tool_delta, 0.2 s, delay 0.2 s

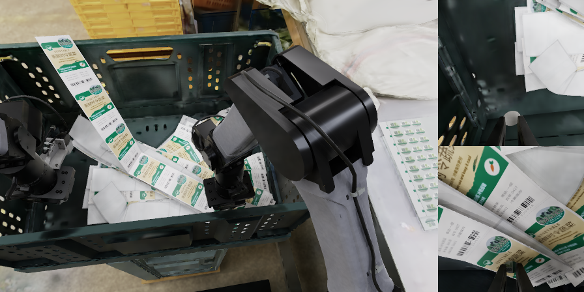R 73 723 190, 9 98 -17, 97 -5 22, 12. L -293 664 187, 1 100 -3, 100 -1 -5, 15. Camera 588, 6 90 43, 100 -7 0

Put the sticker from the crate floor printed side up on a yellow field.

R501500500500500500537 L500505494499501498485
